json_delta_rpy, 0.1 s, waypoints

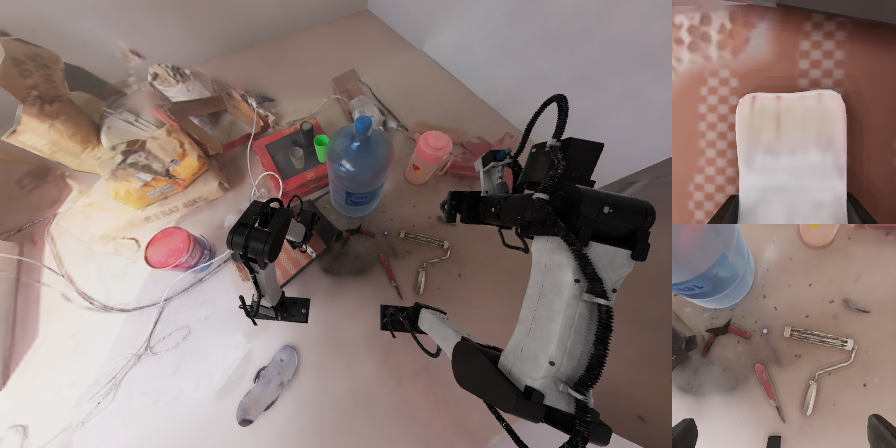R 279 -269 513, 48 2 -87, 3 -100 -1, 94. L 300 236 101, 26 36 -89, 71 -70 -8, 59. Camera 49 15 936, 36 5 -93, 8 -100 -3

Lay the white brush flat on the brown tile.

{"left": {"position": {"x": 13.7, "y": -2.1, "z": -1.4}, "rotation": {"roll": -0.4, "pitch": -4.5, "yaw": -0.3}, "grip": 0.19}}
